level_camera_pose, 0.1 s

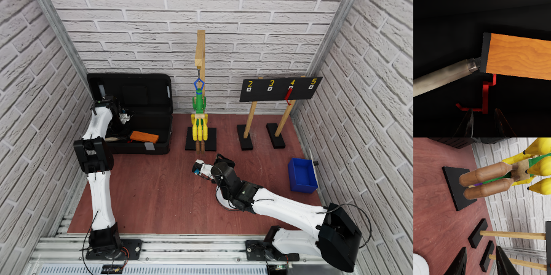R 57 699 434, -16 38 91, 25 -88 41, 35. L -422 837 654, 1 99 11, 100 0 -9, 26. Camera 904, 1 79 62, 100 -1 0
R514675359484538591525412541035 L394709414501599511600500491026

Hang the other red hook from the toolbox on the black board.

R502679353495534594483407533036
